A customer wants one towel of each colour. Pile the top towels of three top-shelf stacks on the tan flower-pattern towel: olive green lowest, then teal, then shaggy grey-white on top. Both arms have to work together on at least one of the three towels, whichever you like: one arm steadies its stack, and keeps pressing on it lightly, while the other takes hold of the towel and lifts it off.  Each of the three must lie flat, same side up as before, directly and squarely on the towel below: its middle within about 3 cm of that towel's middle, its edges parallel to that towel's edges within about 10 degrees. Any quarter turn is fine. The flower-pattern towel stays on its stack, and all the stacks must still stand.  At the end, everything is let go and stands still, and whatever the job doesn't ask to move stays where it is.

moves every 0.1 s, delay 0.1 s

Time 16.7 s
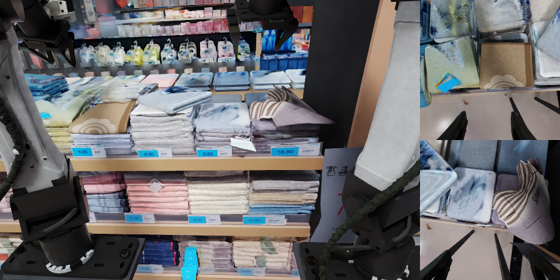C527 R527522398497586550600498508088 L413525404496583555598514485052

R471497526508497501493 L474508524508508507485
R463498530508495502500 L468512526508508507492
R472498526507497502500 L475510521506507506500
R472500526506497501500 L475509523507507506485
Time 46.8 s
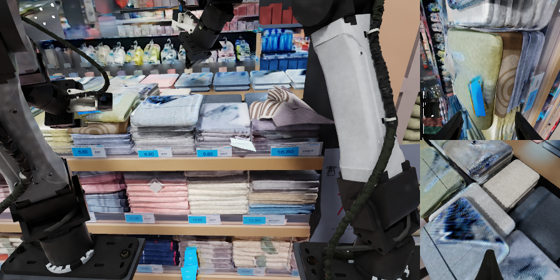C527 R486534429454572551573499568000 L419555401506558581502581442061

L501498499
L501498499
hold
hold
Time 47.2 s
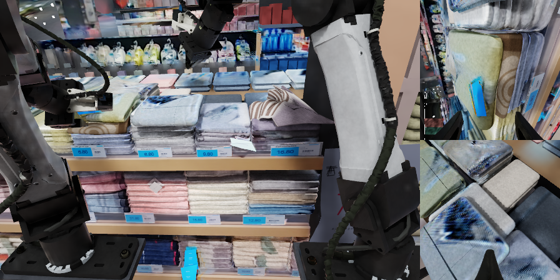C527 R486534429454572551573499568000 L420554401506557582501582442061

hold
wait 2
L486502496505498501500
L472505491511497501500
L467506489513497502500
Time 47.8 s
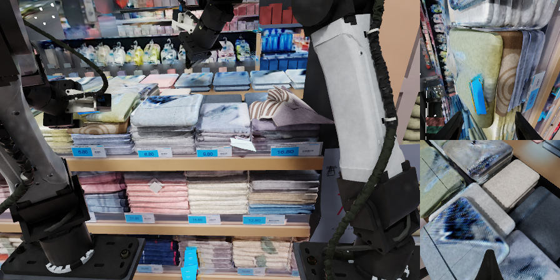C527 R486534429454572551573499568000 L417555400504556583502583444061

L467502491516499503500
L467498495519501504500
L469497496518501504500
L468496496519502504500
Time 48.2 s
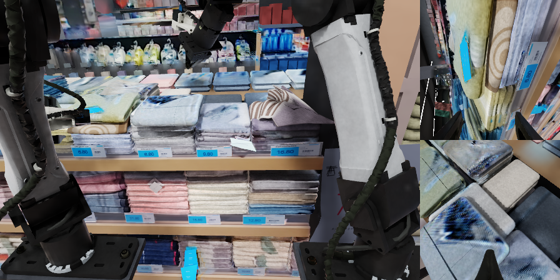C527 R486534429454572551573499568000 L404559394498545589507589455061

L466493496521502506500
L467494496520501506500
L467493497520501506500
L465489498521501506500
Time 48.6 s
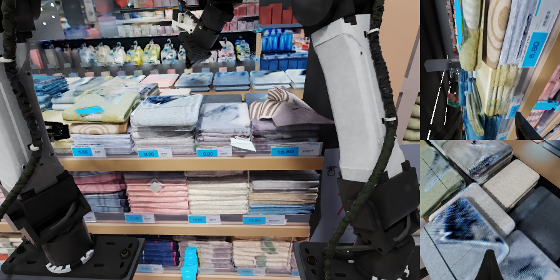C527 R486534429454572551573499568000 L393562391494530595507595470061

L464488498520500506500
L462486499516500505500
L458481502512500506500
L457482502508500506500
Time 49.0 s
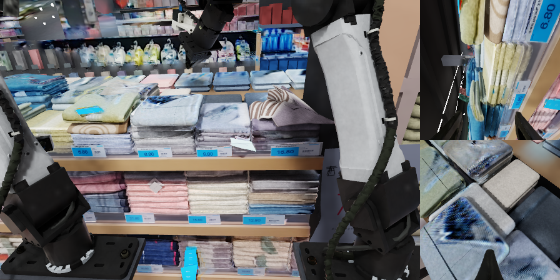C527 R486534429454572551573499568000 L381564390492515599506599486061

L457491502505499502500
L458500502502499498500
L458504503501499496500
L456505503501499495500
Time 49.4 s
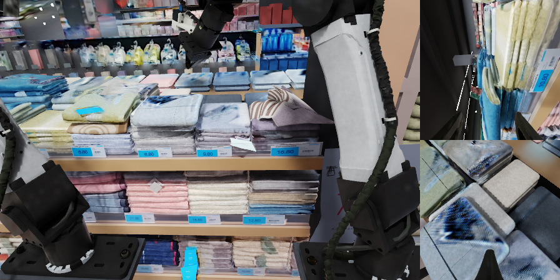C527 R486534429454572551573499568000 L367559390490508599498600492061

L457507503501498494500
L459510503500498493500
L471510502500498492500
L475509502499498492500
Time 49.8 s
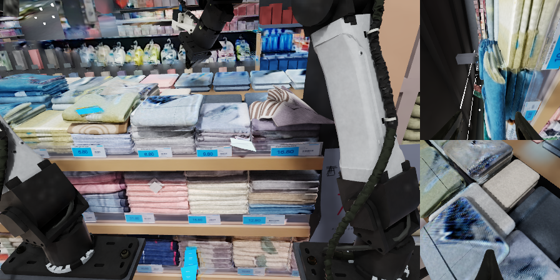C527 R486534429454572551573499568000 L354558391489505599495600494061

L478510502499499492500
L476510503499498492500
L478511502499498492500
L482512502499498492500
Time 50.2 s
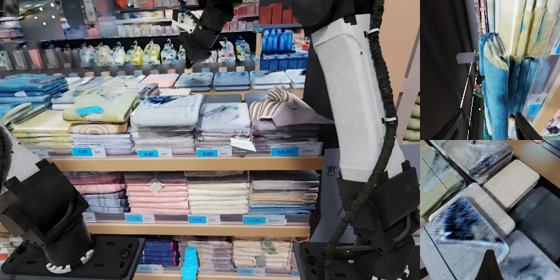C527 R486534429454572551573499568000 L347558392488505599496600495061

L484512502499498492500
L485511501500498493500
L485511501500498493500
L485510501500498493500
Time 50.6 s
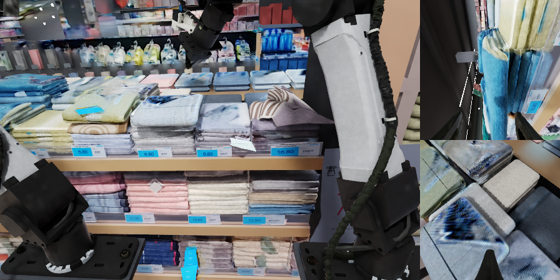C527 R486534429454572551573499568000 L344558392488505599497600495061

L486509502500498494500
L489508501499499494500
L492509501499499494500
L493510501499499494500
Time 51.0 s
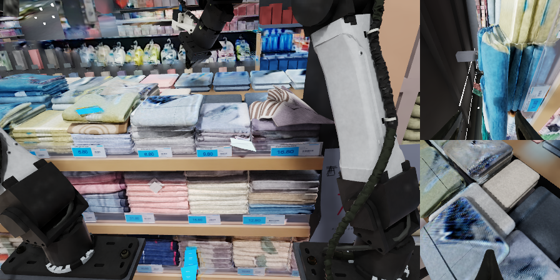C527 R486534429454572551573499568000 L342558392487505599498600495061

L494510501499499495500
L494510501499498495500
L494510501499498495500
L495509501499498495500
